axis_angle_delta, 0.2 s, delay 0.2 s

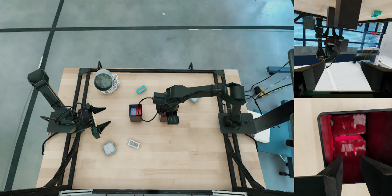R 42 -100 94, 0 0 -100, 100 6 0, 20. L -10 243 181, 40 -92 -6, 91 40 -14, 80. Camera -302 38 1056, 41 -1 -91, 0 -100 1

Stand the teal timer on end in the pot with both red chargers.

right position: 0.0 0.0 2.6; rotation: 0.99 0.03 -0.14 0.3; gripper: 5.6
left position: 0.0 0.0 0.0
